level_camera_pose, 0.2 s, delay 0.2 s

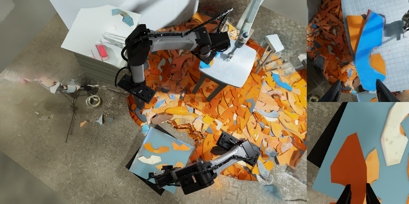R 64 1266 -96, -25 97 0, -3 -1 100, 24. L 249 836 484, 26 90 34, 77 2 -64, 55. Camera 1420, 0 96 28, 100 0 0
R516816226475597500497499600024 L562709371526590534577502436055

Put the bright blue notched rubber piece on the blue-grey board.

R514822221476597497485500599000 L568709375525592531578500437056
